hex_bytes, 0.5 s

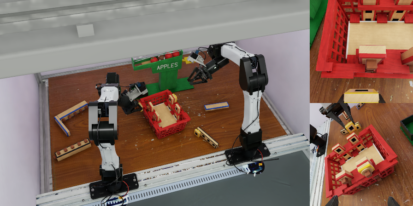R 186 973 1027, -82 48 -32, -6 48 88, 59. L -63 1034 916, 62 71 33, 47 1 -88, 30. Camera 1164, 1 74 67, 100 -1 0

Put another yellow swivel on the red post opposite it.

7BE8389498637E03D55618038037FD7FE8037FEFFF
